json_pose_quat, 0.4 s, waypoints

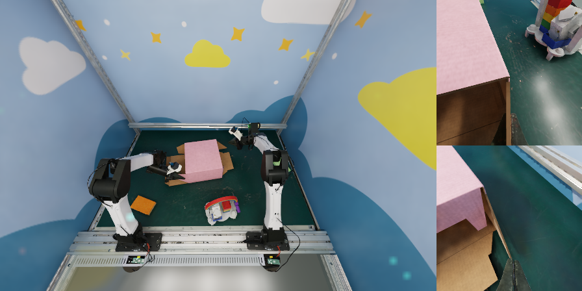R 553 -154 92, 32 79 -53, 92 -40 -4, 0. L 302 133 68, -14 -88 -45, -99 14 4, 3. Camera -52 -56 800, 63 -2 -78, -1 -100 2
{"right": {"position": [0.553, -0.154, 0.092], "rotation": [0.281, -0.734, -0.473, -0.398], "gripper": 0.000}, "left": {"position": [0.302, 0.133, 0.068], "rotation": [0.407, 0.566, -0.635, 0.333], "gripper": 0.003}}

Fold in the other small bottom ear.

{"right": {"position": [0.577, -0.143, 0.091], "rotation": [0.275, -0.737, -0.466, -0.404]}, "left": {"position": [0.302, 0.134, 0.068], "gripper": 0.000}}
